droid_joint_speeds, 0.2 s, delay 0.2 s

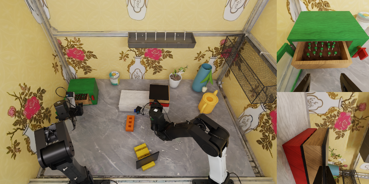R joints 46 115 56 46 49 -78, 432 -43 140, 99 -6 -15, 15 -3 99, 4. L joints 24 96 44 23 18 10, 431 442 115, 88 5 -47, 6 -100 0, 49. Camera -130 61 894, 65 0 -76, 0 -100 0

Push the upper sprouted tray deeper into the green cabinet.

[0.00, 0.00, 0.00, 0.00, 0.00, 0.00, 0.97, -0.03, 0.10, 0.02, 0.04, -0.06, -0.01, 0.44]
